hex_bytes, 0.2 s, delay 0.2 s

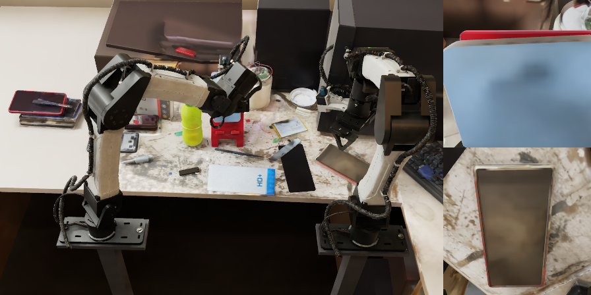R 335 906 898, 0 100 1, 64 -1 77, 93. L 11 880 1021, 2 58 81, 100 -3 0, 75. Camera 1019, 0 73 69, 100 0 0

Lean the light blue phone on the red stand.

8008008008008008000007BF80080B800800800509
